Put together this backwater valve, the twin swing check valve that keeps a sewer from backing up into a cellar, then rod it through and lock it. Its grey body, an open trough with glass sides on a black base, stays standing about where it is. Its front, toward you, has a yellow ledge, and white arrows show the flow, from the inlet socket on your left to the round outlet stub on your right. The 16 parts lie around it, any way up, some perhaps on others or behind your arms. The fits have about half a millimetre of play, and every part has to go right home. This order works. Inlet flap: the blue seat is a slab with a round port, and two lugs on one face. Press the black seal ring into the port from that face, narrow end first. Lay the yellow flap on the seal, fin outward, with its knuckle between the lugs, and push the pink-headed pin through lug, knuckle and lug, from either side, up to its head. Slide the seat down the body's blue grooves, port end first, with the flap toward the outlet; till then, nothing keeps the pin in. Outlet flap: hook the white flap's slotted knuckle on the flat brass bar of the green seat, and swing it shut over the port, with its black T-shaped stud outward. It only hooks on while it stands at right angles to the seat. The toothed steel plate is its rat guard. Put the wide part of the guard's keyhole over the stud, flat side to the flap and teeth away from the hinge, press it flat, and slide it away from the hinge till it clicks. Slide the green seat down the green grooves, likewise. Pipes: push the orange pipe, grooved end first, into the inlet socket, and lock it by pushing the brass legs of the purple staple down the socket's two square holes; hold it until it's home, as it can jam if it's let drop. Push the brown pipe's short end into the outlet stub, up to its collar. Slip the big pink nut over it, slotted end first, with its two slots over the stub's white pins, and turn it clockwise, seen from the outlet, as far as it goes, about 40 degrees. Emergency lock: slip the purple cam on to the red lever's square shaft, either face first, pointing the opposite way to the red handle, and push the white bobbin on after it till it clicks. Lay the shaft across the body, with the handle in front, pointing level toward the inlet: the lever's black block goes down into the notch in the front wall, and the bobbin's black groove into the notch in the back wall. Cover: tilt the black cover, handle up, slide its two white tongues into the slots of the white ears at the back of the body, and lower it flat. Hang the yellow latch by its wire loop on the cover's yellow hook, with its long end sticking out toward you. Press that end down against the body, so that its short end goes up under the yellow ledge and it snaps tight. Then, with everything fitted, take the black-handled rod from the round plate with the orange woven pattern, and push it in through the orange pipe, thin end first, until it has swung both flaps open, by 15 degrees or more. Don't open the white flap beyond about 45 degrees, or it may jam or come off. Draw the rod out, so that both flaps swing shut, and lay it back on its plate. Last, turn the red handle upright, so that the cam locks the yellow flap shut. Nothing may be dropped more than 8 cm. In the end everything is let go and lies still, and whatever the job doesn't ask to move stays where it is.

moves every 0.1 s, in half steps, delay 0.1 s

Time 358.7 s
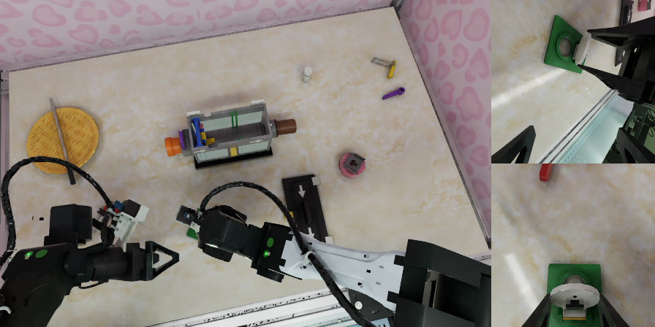C574 R479685266441577525537498593045 L464671250572568509569427499079

R505506497
R504506499
R504506499
R504506499
R504506499
R502506498
R502506498
R502506498
R502504498
R502504498
R502504498
R502504498
R500502500500500500518
R500500502500500500518
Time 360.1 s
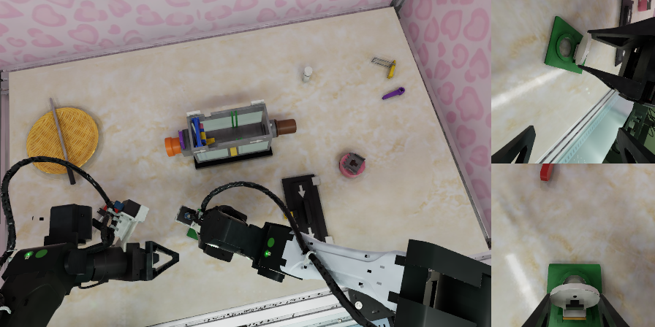C574 R480685266441577525537498593045 L464671250572568509569427499079

R497496504500500502513
R473474511504502511500
R464466518507502516500
R462464519507502518500
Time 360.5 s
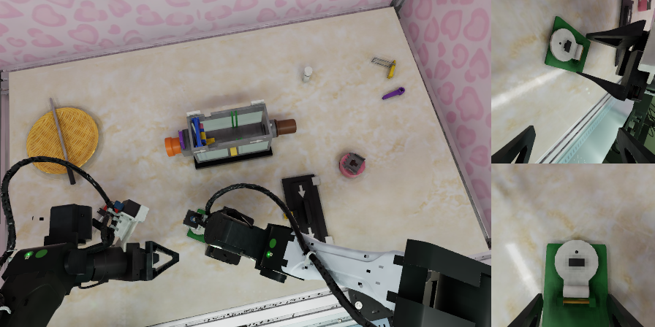C574 R485689264447582521535498593061 L464671250572568509569427499079

R464458518509502520500
R466452516509502520500
R473446511509502520500
R478438508509502520500
R496416501509502520500
R509396498509502518500
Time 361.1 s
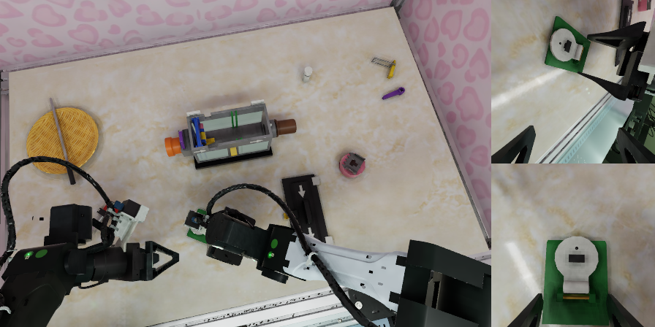C574 R486689263448583521535499594061 L464671250572568509569427499079

R504408501507502518500
R491432504507502516500
R484464507506502511500
R484474507504502509500
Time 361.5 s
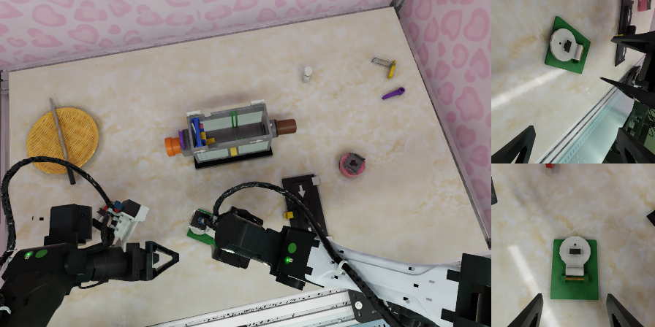C574 R489680262445580522535499593061 L464671250572568509569427499079

R480472509506502511500
R478470510506502513500
R478468510506502513500
R478470510506502513500
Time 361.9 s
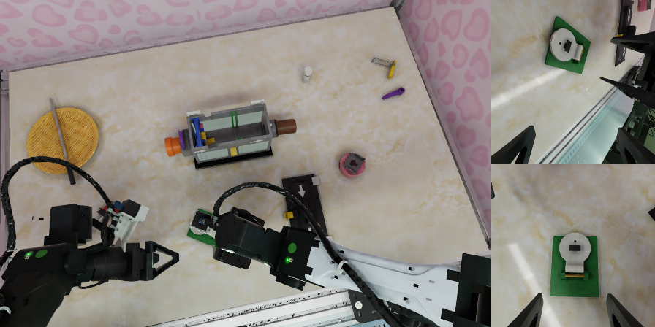C574 R489680262446581522535499594061 L464671250572568509569427499079

R480472509506502511500
R483474505504502511500
R487480504503502507500
R491484504
